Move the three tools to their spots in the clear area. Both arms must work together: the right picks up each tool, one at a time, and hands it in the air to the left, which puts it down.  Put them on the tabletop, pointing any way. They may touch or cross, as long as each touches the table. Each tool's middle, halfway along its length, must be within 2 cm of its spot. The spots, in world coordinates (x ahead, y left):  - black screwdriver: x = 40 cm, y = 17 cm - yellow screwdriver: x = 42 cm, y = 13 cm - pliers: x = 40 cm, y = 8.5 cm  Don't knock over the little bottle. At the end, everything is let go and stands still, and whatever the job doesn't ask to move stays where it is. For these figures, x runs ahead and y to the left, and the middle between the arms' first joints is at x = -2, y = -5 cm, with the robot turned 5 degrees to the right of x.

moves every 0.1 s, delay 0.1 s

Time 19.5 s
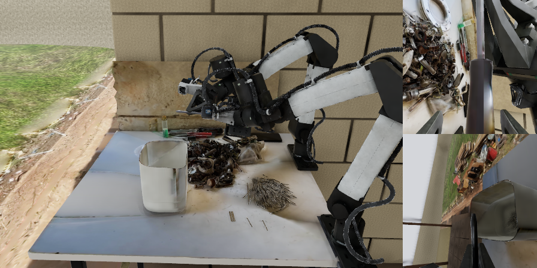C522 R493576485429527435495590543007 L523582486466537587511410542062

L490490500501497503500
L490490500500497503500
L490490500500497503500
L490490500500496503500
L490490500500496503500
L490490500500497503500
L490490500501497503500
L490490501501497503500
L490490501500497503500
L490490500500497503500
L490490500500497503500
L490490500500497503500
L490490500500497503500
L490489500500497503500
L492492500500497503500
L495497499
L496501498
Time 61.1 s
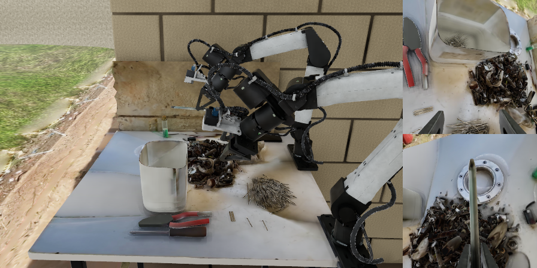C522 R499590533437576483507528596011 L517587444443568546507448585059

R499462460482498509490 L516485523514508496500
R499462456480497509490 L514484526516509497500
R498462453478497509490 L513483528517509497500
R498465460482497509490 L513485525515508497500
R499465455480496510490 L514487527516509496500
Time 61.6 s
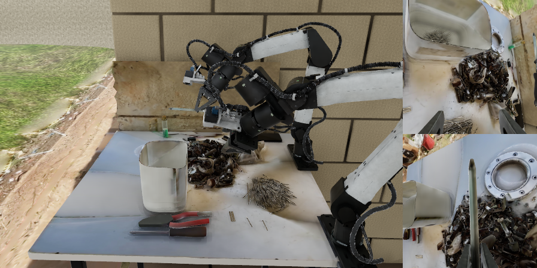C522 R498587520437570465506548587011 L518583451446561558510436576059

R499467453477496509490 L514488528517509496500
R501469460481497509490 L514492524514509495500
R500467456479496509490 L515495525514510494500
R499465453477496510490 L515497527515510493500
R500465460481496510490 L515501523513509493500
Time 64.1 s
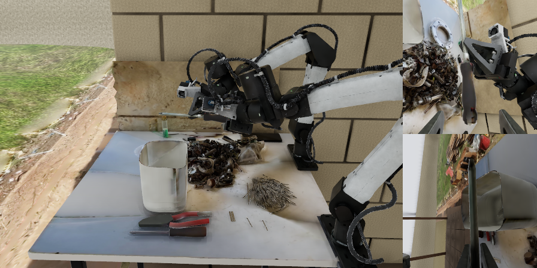C522 R495580487436536432500588547011 L520572470456533584518412544059

R506479490497497506490 L512512504500506494500
R506479490497497506490 L512512504500506494500
R506479490497497506490 L512512504500506494500
R506479490497497506490 L510511503500505495500
R505479492497497507490 L508509502500504496500
R504481495498498506490 L506506501500503497500
R503485498498499505490 L504504501500502497500
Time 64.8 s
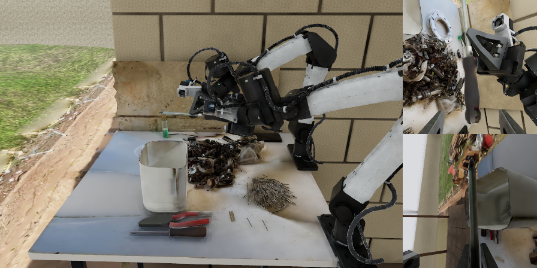C522 R495577485437533430496589545011 L522575471461533586517411542059

R502491498499499503490 L503503500
R502493499 L502503500
R502493499 L502503500
R502493499 L502503499
R502493499 L502503499
R502493499 L502502499
R501493499 L501503499
R501494499 L501503499
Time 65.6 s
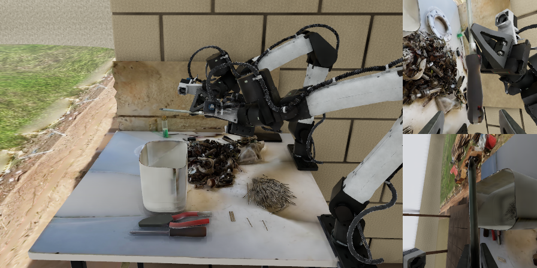C522 R496576485437532429495589545011 L522575471462533586517411542059

R501495499 L501503499
R501496500 L501502499
R501496500 L501502499
R501497500 L501502502
R500497500 L500502505
R500497500 L498503513
R500497500 L495502520
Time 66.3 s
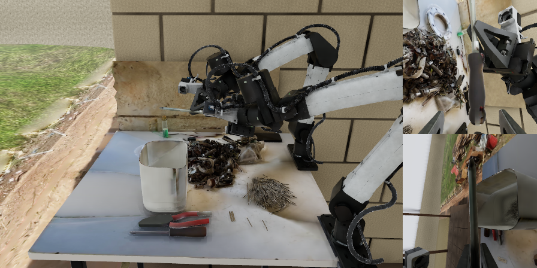C522 R496575485437532429495589545011 L523576473464535587515411542059

R500497500 L492498516
R500497500 L489493514501496503500
R500497500 L487488512501495505500
R500497500 L487487514502495505500
R500498500 L487487512502495505500
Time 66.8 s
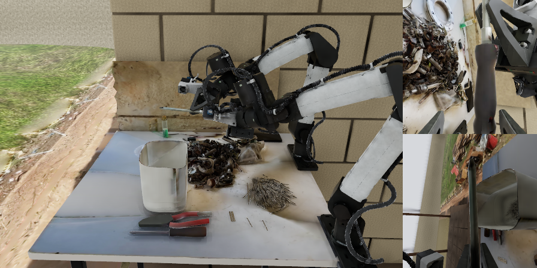C522 R496575485437531429494589545011 L524581480468538587512411543059

L486485510502495505500
L486485508502495506500
L487485509502496506500
L488485509502496506500
L488485509502496505500
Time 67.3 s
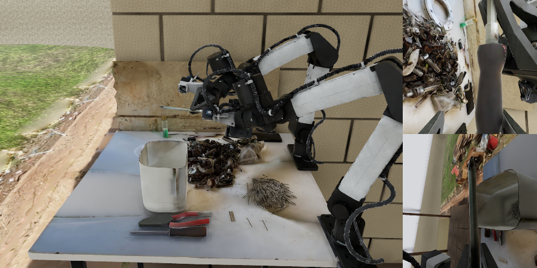C522 R496575485437531429494589545011 L523582483467538587512411544059

L488484508502496505500
L488484505502496505500
L489483503502496506500
L489483502502497506500
L490483502502497506500
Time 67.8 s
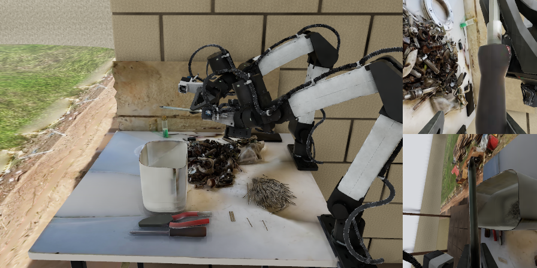C522 R496575485437531429494589545011 L523583485467538586512411544059

L490483502502497505500
L490483502502497505500
L490483502502497505500
L490484502502497505500
L490484502502497505500
L492486501502497505500
L493489501501498504500
L494490501501498503500
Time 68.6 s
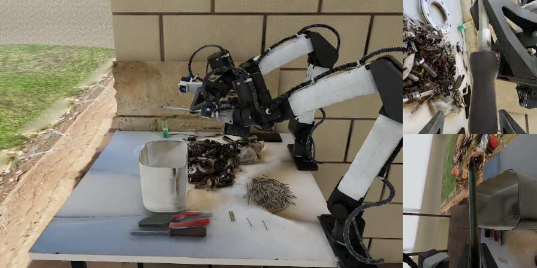C522 R496575485437531429494589545011 L522581485465537586513411543059

L494491501501498503500
L494491501501498503500
L494491501501498503500
L494491501501498503500
L494491501501498503500
L495491501501498503500
L497494500
L499497500
hold
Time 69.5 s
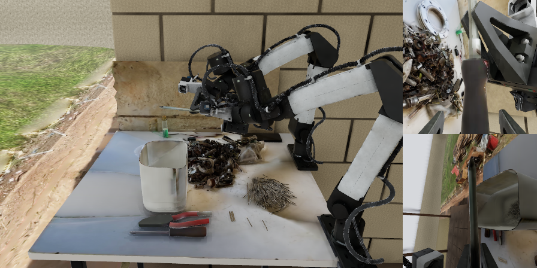C522 R496575485437531429494589545011 L520579485463535586515411543059

hold
hold
L500499500500500500460
L500498500500500500460
L500499500500500500461
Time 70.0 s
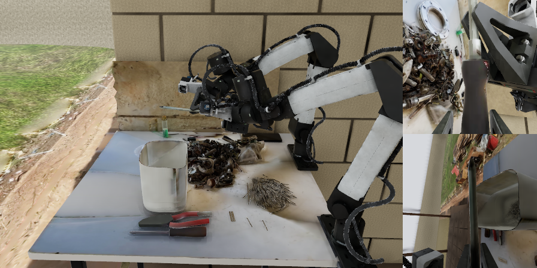C522 R496575485437531429494589545011 L520579485463535586515411543033

L500501499500500499475
L500501499500500499476
L500501499500500499476
R500500500500500500522
R500500500500500500521
R500500500500500500517
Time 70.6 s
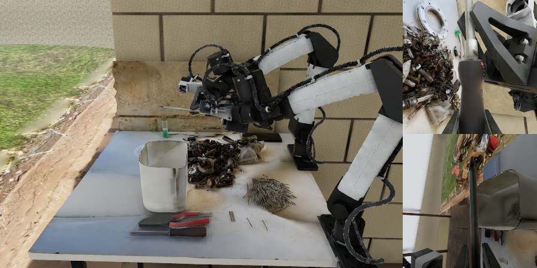C522 R496574484437530429493589544023 L520579486463535586515411542026

R500503501
R499505501
R499506501
R499505504 L501499494
R500505507 L501499488
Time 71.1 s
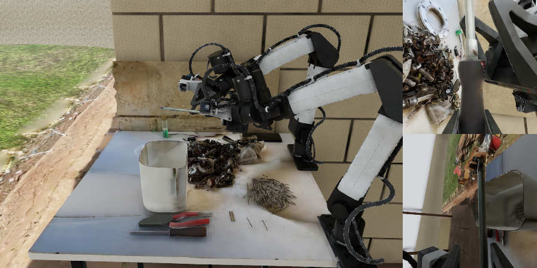C522 R496573484437529428492590543031 L520579486463535586514411543026

R500503515502501498500 L502498474497500501490
R501501521503501498500 L503497461495500502490
R501502523504501497500 L508495464496502503490
R501503523506501496500 L512496464493504504490
R502503522508500496500 L514501463489505504490
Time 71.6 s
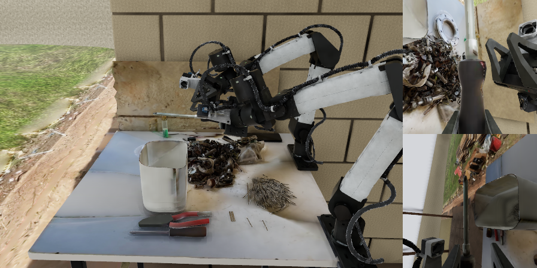C522 R496571489436529429492590543032 L517578474458539582512413547026

R503503524510500495500 L513505457486504503490
R504506519509500495500 L512500469489504503490
R505508517509500494500 L513495470489505505490
R506511515510499493500 L513494468489506505490
R504510518511500493500 L512494459487505505490
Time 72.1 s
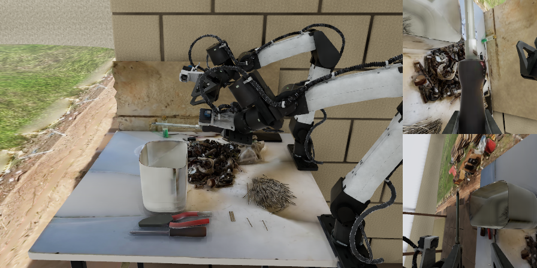C522 R497569495436535431492586550032 L518581458456552573510422561026

R503510516510500494500 L511494469490505505490
R503514516510500493500 L515496472490506504490
R504517518511501491500 L516498469489506504490
R502517520512501491500 L514497461487505504490
R501518518510502491500 L512494471490505504490
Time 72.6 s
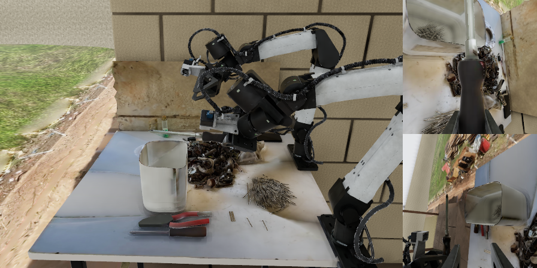C522 R498566498437539433490582557032 L518582444453561564510431572026

R500522519510502490500 L514495474490506504490
R500525521511503489500 L514498471488506503490
R499523524513503489500 L513499462486504503490
R500522520511503490500 L511498471489504503490
R501522520511502489500 L510504472488505502490
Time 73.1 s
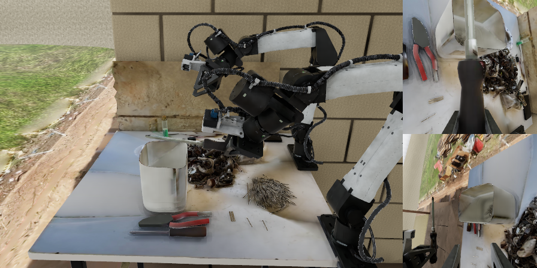C522 R498565502437545437491577564032 L518581429449567553511443582026

R502524521512502488500 L509509470486505500490
R501522524513503489500 L507511461484503500490
R502522526514503489500 L503518461482502499490
R504522526514502488500 L502525464482502498490
R504522525513502488500 L501527470483503497490
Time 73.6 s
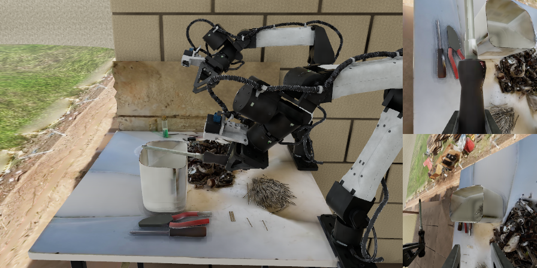C522 R498564506437553442493570571032 L518584414446575539511460591026

R505523525513502487500 L498535476483502495490
R506524524513502487500 L495543480483502494490
R505523525513502487500 L492549483483501494490
R506523525514502487500 L489551488484501494490
R506523525514502487500 L486549494486501495490
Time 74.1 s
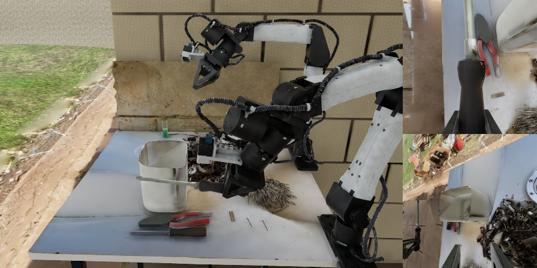C522 R498563512438560450495561579032 L516597405452585522508479597026

R507523524513501487500 L485545497487500496490
R507524521510501487500 L488534497490499498490
R507524520509501487500 L490529497492498498490
R507523518509502488500 L492525498493497499490
R507522518508502488500 L493526500494498498490
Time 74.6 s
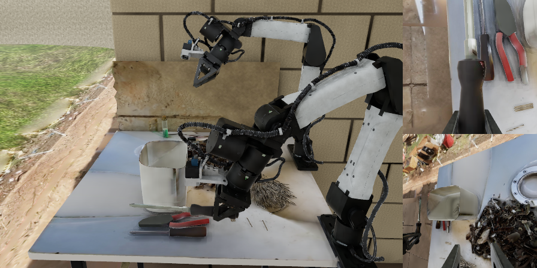C522 R498563516440567456497553585032 L510611404457589511508492599026

R506521517508502489500 L497526501495498497490
R506521516507501489500 L499523500496498497490
R505521515506501489500 L500520500497498497490
R505521514505501489500 L502516500498498497490
R505521514505502489500 L503516501498498497490
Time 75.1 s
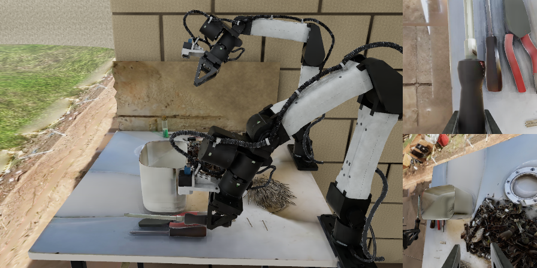C522 R498563519440569460498549587032 L507617405458591505507497600026

R506521513505502489500 L504516501498498497490
R506520514505502489500 L504518502498499497490
R506520514505501489500 L504519502498499496490
R505520513505501489500 L505517501499499496490
R505521512504501489500 L506513501499499497490
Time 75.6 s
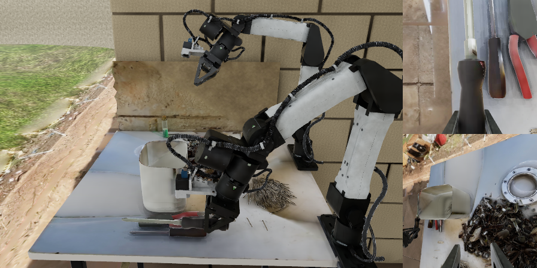C522 R499563519440570461498547588032 L506619405459591503507499600026

R505522511504501489500 L507510500
R506521511504501490500 L507510501
R505521511503501490500 L508510501500499497490
R505521510503501490500 L508510501500499497490
R505521510503502490500 L508510501500499497490
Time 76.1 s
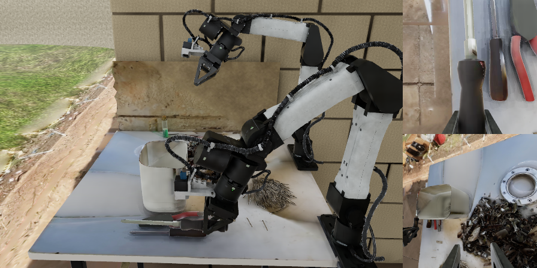C522 R499563520441571462498546589032 L505620405458591503506500600026

R505521510503502490500 L509510502500499497490
R505521510503502490500 L508510501500499497490
R505521510503502490500 L509510501500499497490
R505521510503501490500 L508510502500500497490
R505519509502501490500 L509510502500500497490
R505514506502501492500 L508510501500500497490
R505507503501500495500 L508510501500500497490
R505504503501500496500 L508510502500500497490
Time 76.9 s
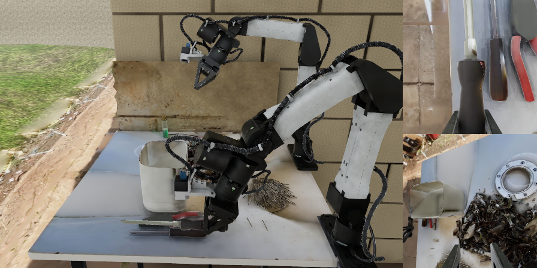C522 R499567522444575464502545589032 L505620405458591503506500600026

R504504502501500497500 L508510502500500497490
R504504502501500497500 L509510502500500497490
R504504502501500497500 L508510501500500497490
R504504502501500497500 L508510501500500497490
R504504502501500497500 L508510501500500497490
R504504502501500497500 L508510502500500497490
R503503502 L509510502500500497490
R501502501 L508509501
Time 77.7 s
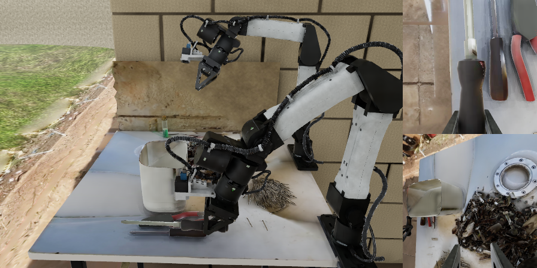C522 R500568522446576465503544590032 L506620405459591503506500600026

L506507501
L505506501
L505506501
L505508501
L504511501
L502516501
L500520501500501498490
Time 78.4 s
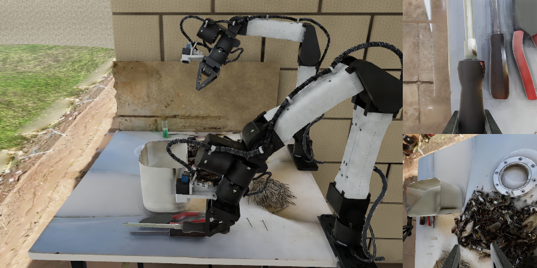C522 R500568522446577465503544590032 L506622405460591503506500600026

L500522501
L500522501
L500520501
L500517501
L500513501
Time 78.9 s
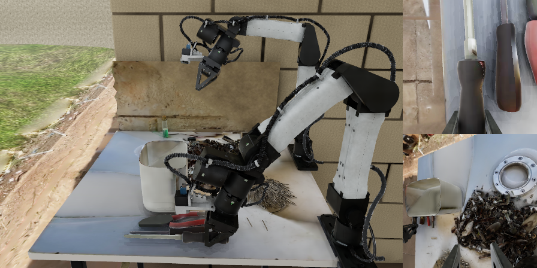C522 R500568522447577465504544590032 L506630405461592503506500600026

L501510501
L501506501
L502505502
L503505502500501499514
L504505502500501499511
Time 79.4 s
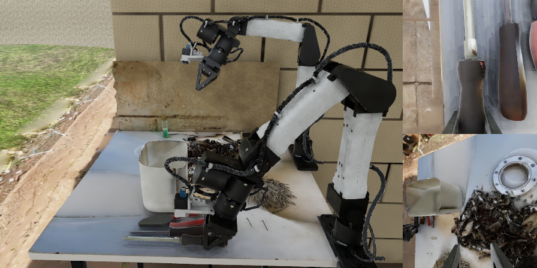C522 R500568522447577465504544590032 L505631405460591503506500600026

L504506502500501499510
L507507502500501497500
L509508502500501496500
L510508502500501496500
L510504502500501496500
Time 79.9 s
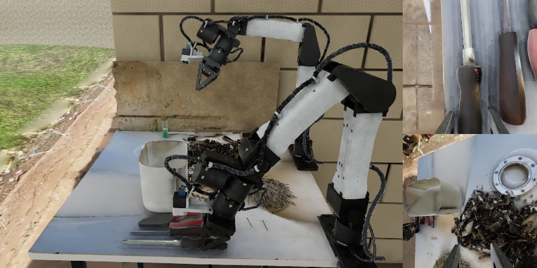C522 R500568522447577465504544590032 L504630405457590503506500600036

L510500502500501496500
L511488502500501496500
L512476502500501496500
L511458503500501497500
L509443503500501499500
L509436504500501500512
L512437505500501499512
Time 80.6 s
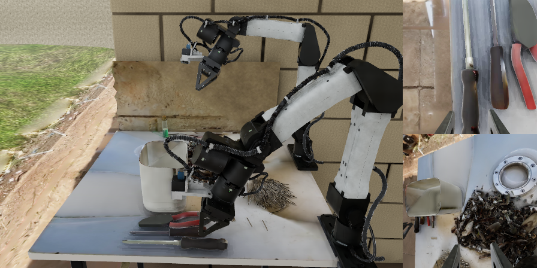C522 R500568522447577465504544590032 L502617405454589502506501600039

L515446505500501497512
L516452505500501496506
L518467503500500495505
L518477503500500494500
L519489502500500494500
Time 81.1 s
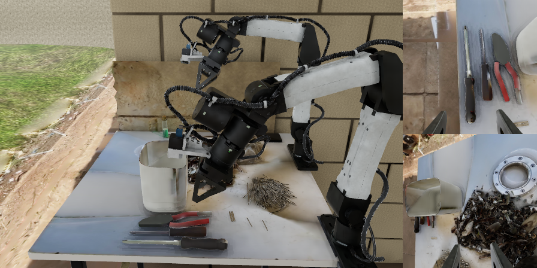C522 R500568522447577465504544590032 L500595406449586503508501600055

L517494502500500494500
L515497501500500495500
L513496501500500497500
L511495501
L511494501
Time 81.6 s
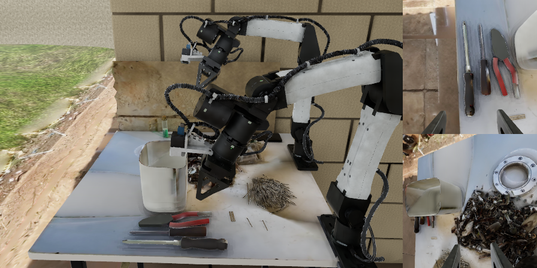C522 R500568522447577465504544590032 L502595406451587503508501600055

L511494501
L511494501
L511494501
L511494501
L509495501
L506497501
L503499501
hold
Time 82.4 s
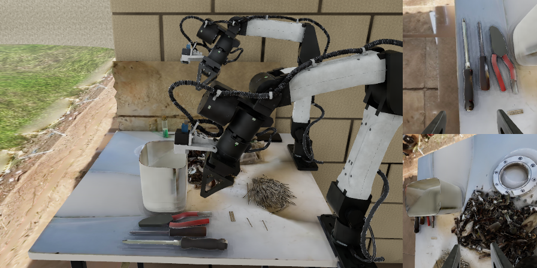C522 R500568522447577465504544590032 L504594406452588503508501600055

hold
hold
hold
hold
hold
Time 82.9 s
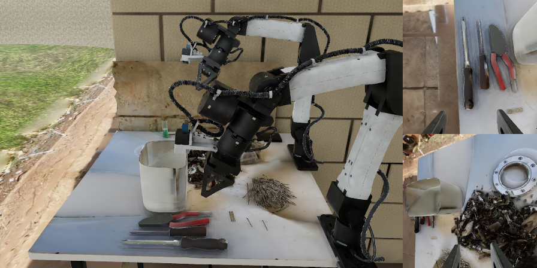C522 R500568522447577465504544590032 L505594406453588503508501600055

hold
hold
hold
hold
hold
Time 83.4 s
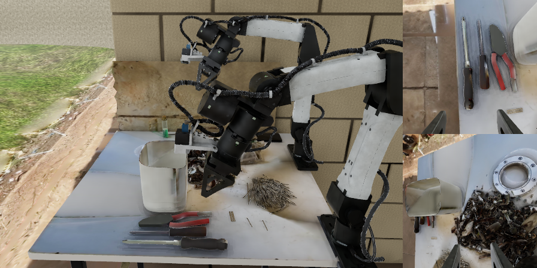C522 R500568522447577465504544590032 L505594406453588503508501600055

hold
hold
hold
hold
hold
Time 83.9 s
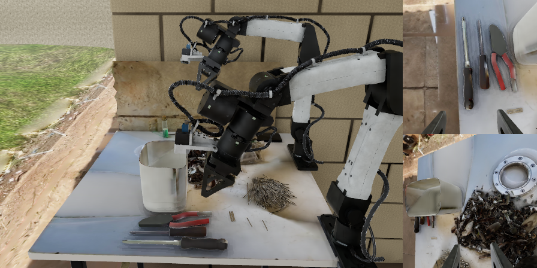C522 R500568522447577465504544590032 L505594406453588503508501600055

done
